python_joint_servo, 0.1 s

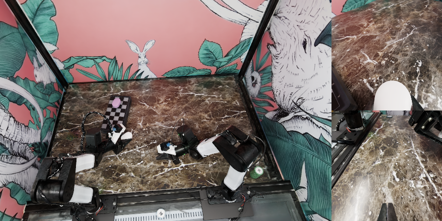R joints 36 98 29 27 -55 -36, 178 4 64, -15 91 -39, 99 16 -2, 0. L joints -5 82 18 28 41 24, 295 161 78, 54 -72 -44, -80 -61 2, 41. Camera -166 -9 986, 56 -4 -83, -7 -100 -1
right.servo_j([0.635, 1.709, 0.509, 0.464, -0.966, -0.622])
right.gripper.move(0.000)
left.servo_j([-0.084, 1.429, 0.320, 0.495, 0.714, 0.413])
left.gripper.move(0.041)

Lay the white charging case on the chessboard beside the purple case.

left.servo_j([-0.034, 1.489, 0.399, 0.530, 0.631, 0.354])
left.gripper.move(0.034)
